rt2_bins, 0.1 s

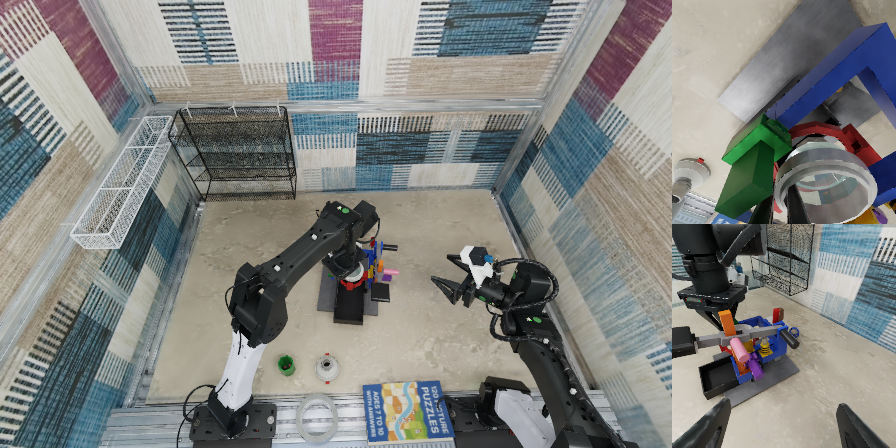R 280 -214 223, 66 73 -21, 74 -67 -1, 73. L 321 27 139, 3 -1 -100, 60 -80 2, 8. Camera -112 48 915, 62 0 -79, -3 -100 -2

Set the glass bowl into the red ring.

0 128 128 128 128 128 128 51 128 128 126 129 129 128 255
